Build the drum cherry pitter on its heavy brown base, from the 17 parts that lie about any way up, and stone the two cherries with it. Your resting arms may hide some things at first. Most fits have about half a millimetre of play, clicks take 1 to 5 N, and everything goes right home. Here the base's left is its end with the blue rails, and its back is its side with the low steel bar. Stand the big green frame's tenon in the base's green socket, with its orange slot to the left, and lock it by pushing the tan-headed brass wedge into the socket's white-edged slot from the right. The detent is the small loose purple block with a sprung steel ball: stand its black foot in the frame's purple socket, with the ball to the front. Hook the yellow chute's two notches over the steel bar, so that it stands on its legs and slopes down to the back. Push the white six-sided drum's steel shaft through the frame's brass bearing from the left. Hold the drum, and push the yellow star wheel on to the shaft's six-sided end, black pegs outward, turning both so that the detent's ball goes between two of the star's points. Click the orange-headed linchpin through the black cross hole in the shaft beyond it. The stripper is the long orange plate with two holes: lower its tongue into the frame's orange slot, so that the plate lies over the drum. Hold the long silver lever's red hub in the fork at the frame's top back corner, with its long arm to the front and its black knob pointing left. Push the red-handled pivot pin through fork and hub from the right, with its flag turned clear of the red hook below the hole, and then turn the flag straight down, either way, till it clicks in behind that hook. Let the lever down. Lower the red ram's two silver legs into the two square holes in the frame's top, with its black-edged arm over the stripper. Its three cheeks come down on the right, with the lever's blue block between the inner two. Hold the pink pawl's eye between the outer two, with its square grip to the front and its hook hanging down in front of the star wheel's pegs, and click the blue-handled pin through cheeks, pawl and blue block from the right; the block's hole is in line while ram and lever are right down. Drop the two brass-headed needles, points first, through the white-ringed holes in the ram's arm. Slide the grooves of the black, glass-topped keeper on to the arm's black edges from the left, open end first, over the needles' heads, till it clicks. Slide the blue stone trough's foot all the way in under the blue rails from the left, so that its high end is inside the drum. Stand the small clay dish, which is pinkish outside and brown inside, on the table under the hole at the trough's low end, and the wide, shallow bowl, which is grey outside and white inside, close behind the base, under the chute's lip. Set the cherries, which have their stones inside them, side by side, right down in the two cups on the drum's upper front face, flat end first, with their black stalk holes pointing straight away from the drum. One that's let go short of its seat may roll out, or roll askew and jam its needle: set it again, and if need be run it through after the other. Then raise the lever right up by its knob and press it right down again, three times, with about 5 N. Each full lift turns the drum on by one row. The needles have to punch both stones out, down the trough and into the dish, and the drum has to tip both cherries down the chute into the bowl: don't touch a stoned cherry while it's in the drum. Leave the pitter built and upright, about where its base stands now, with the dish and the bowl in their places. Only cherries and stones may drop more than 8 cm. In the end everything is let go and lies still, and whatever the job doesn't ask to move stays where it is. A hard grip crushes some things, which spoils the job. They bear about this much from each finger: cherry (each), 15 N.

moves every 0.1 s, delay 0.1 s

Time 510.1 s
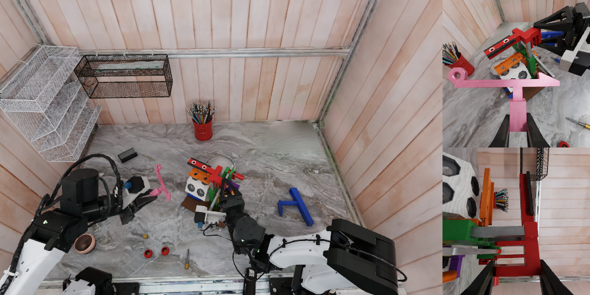C551 R502665343473499596499400498047 L451657333574549547543519412016

R500508500
R500509500
R500509500
R500509500
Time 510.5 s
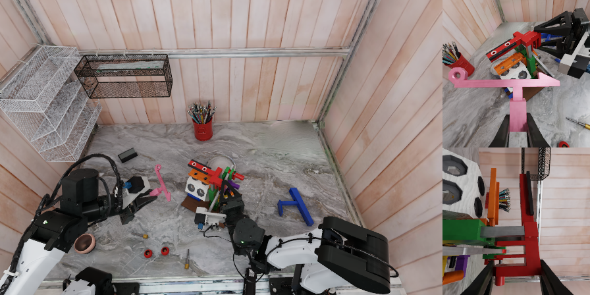C551 R502667343473499596499400498047 L451657333574549547543519412016

R500509500
R500508500
R500508500
R500508500
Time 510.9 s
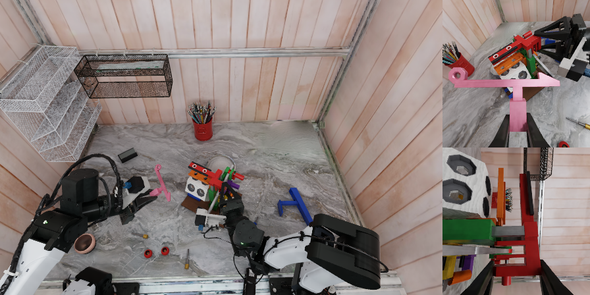C551 R502670343473499596499400498047 L451657333574549547543519412016

R500506500
R500507500
R500508500
R499507500
